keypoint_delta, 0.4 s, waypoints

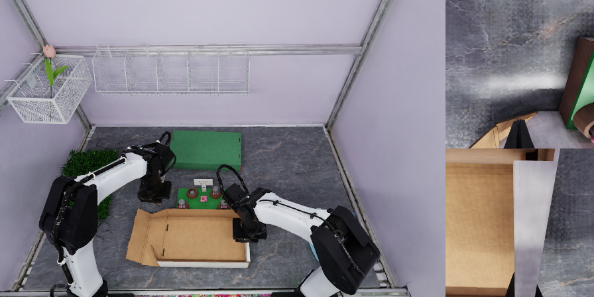R 81 833 315, -2 100 -2, 100 2 -1, 8. L -223 810 437, -1 100 -2, 100 1 0, 0. Camera 864, 0 76 65, 100 0 0

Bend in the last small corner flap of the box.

R501519500518500500501498499 L499509471500501504500501504
